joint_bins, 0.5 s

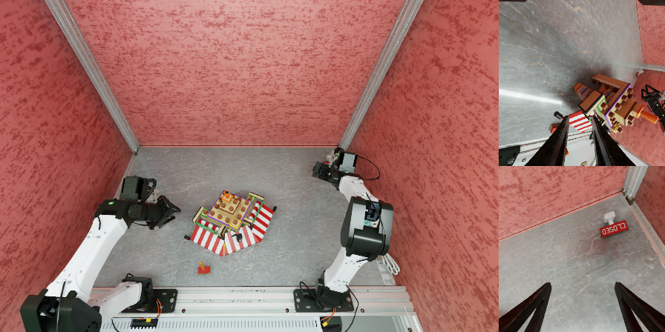R joints -14 103 71 -13 -12 8, 482 -384 115, 71 4 -70, -18 -95 -24, 88. L joints -4 64 54 -54 25 -45, 250 220 165, 38 -44 -81, 47 -67 58, 32. Camera -122 -36 893, 63 -1 -77, -1 -100 1

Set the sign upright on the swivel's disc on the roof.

114 159 133 170 116 103 247 117 148 151 136 107 144 89
